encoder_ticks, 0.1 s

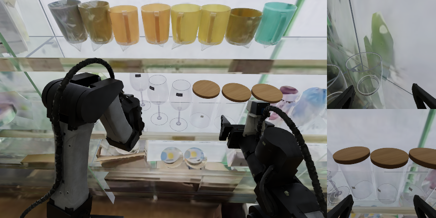R joints 11 23 5 10 10 2, 267 -210 132, 99 1 -13, 1 -100 -1, 92. L joints -20 120 37 81 -59 -2, 427 230 62, 77 63 -2, 63 -77 -1, 88. Camera -88 0 513, 72 4 -69, 4 -100 -1
2173,2310,2107,2167,2164,2069,92,1825,3419,2470,2971,1374,2028,88

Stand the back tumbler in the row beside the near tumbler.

2173,2310,2107,2167,2164,2069,93,1831,3424,2482,2963,1364,2027,87
